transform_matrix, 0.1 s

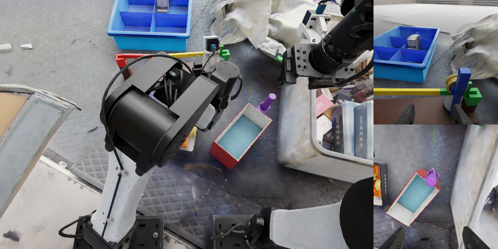R 308 -239 290, 13 2 -99, -7 -100 -3, 66. L 486 -57 171, 98 10 -19, 10 -99 0, 44. Camera 56 4 659, 39 0 -92, -1 -100 0
right matrix: 0.988 -0.072 0.134 0.308 -0.075 -0.997 0.019 -0.239 0.132 -0.029 -0.991 0.290; gripper: 0.066
left matrix: 0.191 0.101 0.976 0.486 0.023 -0.995 0.098 -0.057 0.981 0.004 -0.192 0.171; gripper: 0.044

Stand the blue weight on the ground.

right matrix: 0.984 0.048 0.174 0.305 0.044 -0.999 0.029 -0.246 0.175 -0.021 -0.984 0.299
left matrix: 0.190 0.119 0.975 0.490 0.023 -0.993 0.117 -0.083 0.981 0.000 -0.192 0.159
